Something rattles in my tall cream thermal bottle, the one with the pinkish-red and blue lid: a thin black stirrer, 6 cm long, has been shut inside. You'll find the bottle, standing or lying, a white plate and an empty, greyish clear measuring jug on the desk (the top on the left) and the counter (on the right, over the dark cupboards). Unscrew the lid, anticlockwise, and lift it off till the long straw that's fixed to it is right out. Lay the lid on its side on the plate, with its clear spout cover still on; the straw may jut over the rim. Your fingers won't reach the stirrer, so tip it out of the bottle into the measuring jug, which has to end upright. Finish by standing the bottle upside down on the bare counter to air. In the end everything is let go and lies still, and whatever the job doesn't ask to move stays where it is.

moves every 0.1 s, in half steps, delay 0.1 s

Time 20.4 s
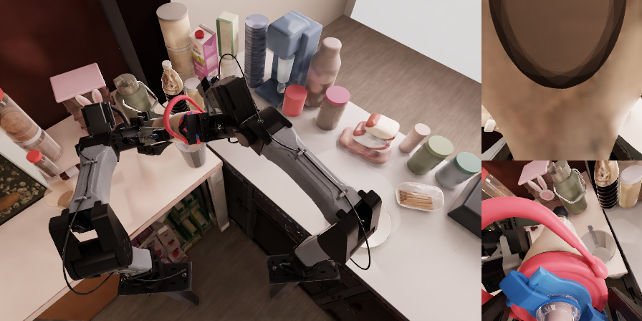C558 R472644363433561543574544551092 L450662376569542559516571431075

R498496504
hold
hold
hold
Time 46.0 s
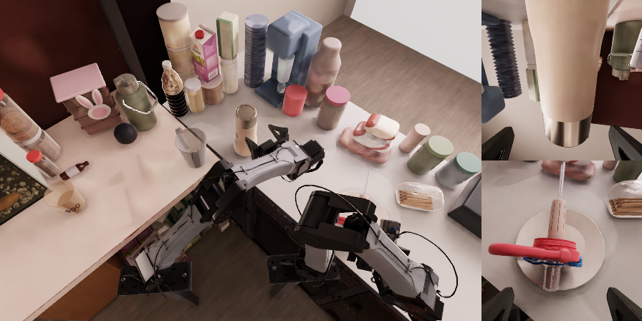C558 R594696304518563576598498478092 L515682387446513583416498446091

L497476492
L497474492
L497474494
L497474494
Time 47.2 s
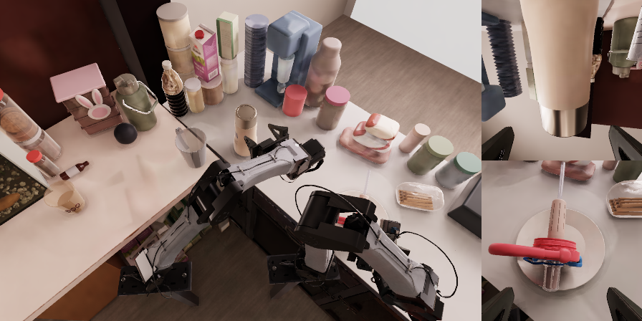C558 R594696304518563576598498478092 L515678386447514583416498446091

hold
hold
hold
hold
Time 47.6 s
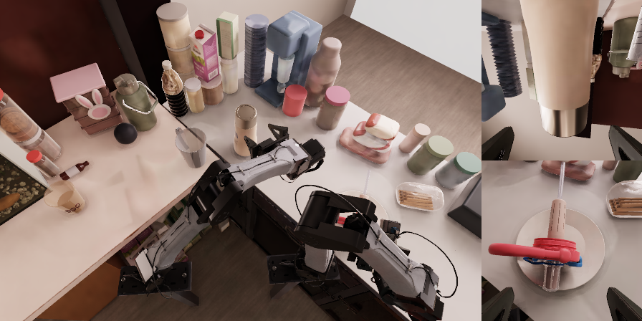C558 R594696304518563576598498478092 L515678386447514583416498446091

hold
hold
hold
hold
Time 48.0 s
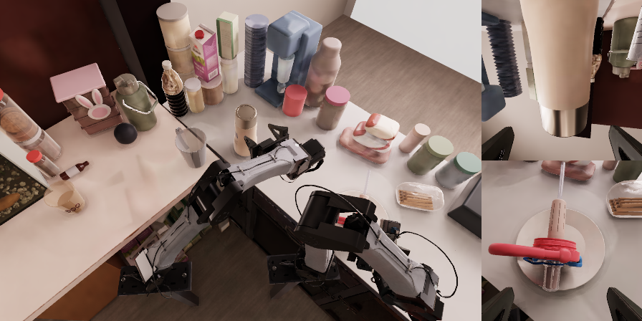C558 R594696304518563576598498478092 L515678386447514583416498446091

hold
hold
hold
hold
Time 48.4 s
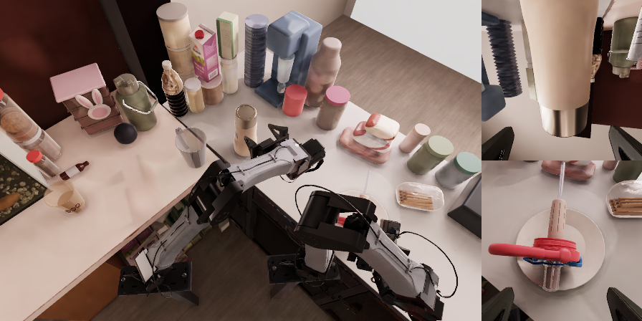C558 R594696304518563576598498478092 L515678386447514583416498446091

done
